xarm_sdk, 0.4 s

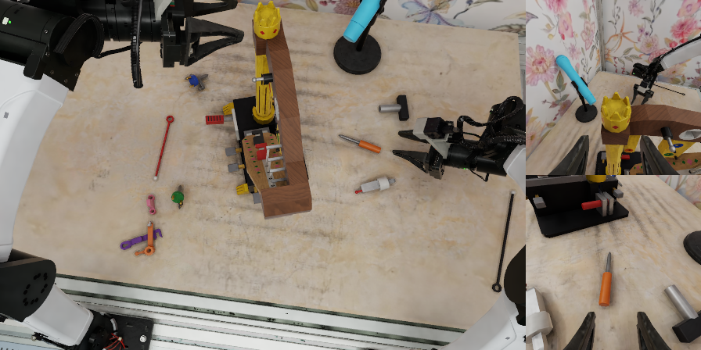R 446 -248 53, 24 85 -48, 97 -23 8, 38. L 456 83 374, 29 -92 -27, -95 -30 1, 46. Camera 159 1 764, 25 4 -97, 13 -99 -1
right.set_servo_cartesian([446.3, -248.2, 53.2, 171.0, -61.2, 84.6])
right.set_gripper_position(349)
left.set_servo_cartesian([455.9, 83.1, 374.0, 177.8, -74.1, -70.3])
left.set_gripper_position(429)

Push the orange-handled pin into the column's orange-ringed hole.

right.set_servo_cartesian([435.2, -256.6, 37.4, 179.7, -61.3, 75.9])
right.set_gripper_position(340)
left.set_gripper_position(434)
